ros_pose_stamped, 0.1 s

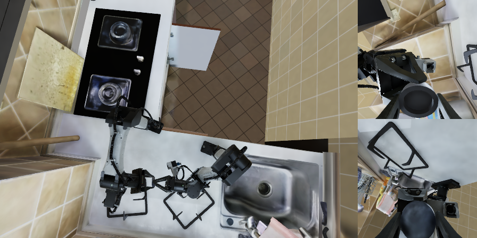R 259 -53 210, -8 71 -70, -86 -40 -31, 45. L 254 -34 207, 24 -97 6, 33 3 -94, 47. Camera 53 3 1070, -14 -6 -99, -38 92 0
right_pose: {position: {x: 0.2594, y: -0.0525, z: 0.2103}, orientation: {x: -0.808, y: 0.443, z: 0.224, w: 0.318}}
right_gripper: {position: 0.0453}
left_pose: {position: {x: 0.2538, y: -0.0340, z: 0.2070}, orientation: {x: 0.030, y: 0.687, z: -0.697, w: 0.205}}
left_gripper: {position: 0.0473}

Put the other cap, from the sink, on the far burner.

right_gripper: {position: 0.0000}
left_gripper: {position: 0.0118}
